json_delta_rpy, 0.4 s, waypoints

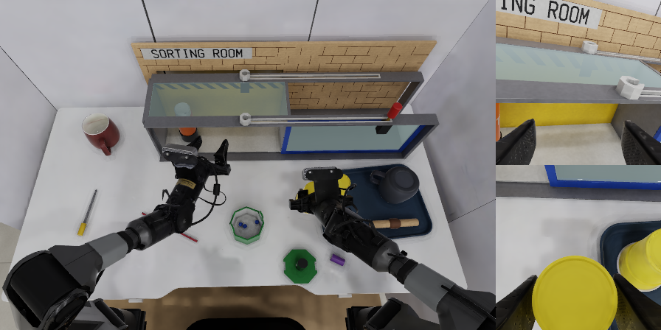R 295 -168 125, 63 6 -78, 8 -100 -1, 52. L 397 85 197, 93 -31 -17, -27 -94 22, 65. Camera 2 2 868, 45 -1 -89, 0 -100 1

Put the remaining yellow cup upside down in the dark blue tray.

{"right": {"position": {"x": -60.3, "y": -115.8, "z": -14.2}, "rotation": {"roll": -1.0, "pitch": 0.6, "yaw": -18.1}, "grip": 0.51}, "left": {"position": {"x": 56.0, "y": 64.6, "z": -106.5}, "rotation": {"roll": 9.2, "pitch": -3.0, "yaw": 24.0}, "grip": 0.66}}
